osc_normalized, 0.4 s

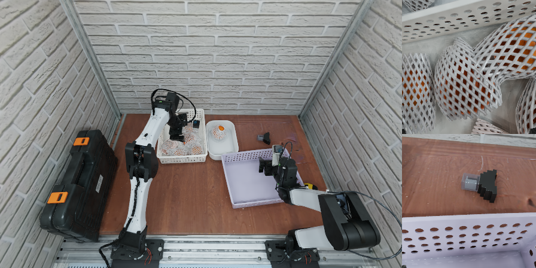R 371 -282 91, 90 -1 -43, 3 -100 7, 93. L 503 147 129, 20 -34 -92, -96 9 -25, 92. Camera -130 58 897, 63 0 -78, 1 -100 0

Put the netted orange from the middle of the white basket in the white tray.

[0.000, 0.000, 0.000, 0.000, 0.000, 0.000, -1.00, -0.003, 0.035, -0.020, 0.009, 0.023, -0.019, -1.00]
